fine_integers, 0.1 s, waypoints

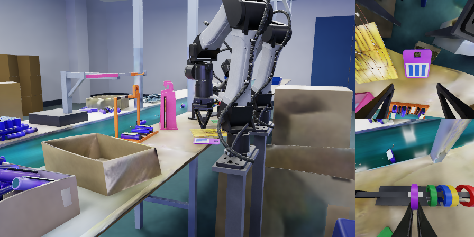R 268 -397 75, 71 -19 -68, -27 -96 -1, 9. L 151 70 65, 0 -1 -100, -30 95 -1, 84. Camera -165 1025 258, 39 -90 -18, -92 -39 0
26828,-39745,7486,27647,-3926,12065,940,15051,7034,6478,4831,-30994,133,8394

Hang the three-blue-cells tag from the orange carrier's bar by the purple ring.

26090,-39570,6971,27756,-3968,11927,0,15097,7054,6566,4824,-30992,119,8504
